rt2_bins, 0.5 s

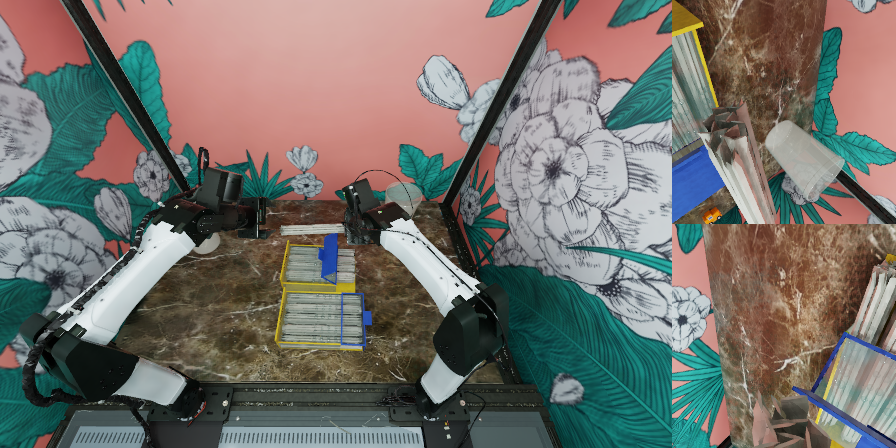R 414 -109 220, 57 19 -80, -81 -4 -59, 9. L 394 111 284, 58 -43 -69, 76 -2 65, 60. Camera -52 -61 799, 64 -1 -77, 0 -100 1

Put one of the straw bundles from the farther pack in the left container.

0 129 131 128 127 128 129 240 129 127 128 126 129 130 92
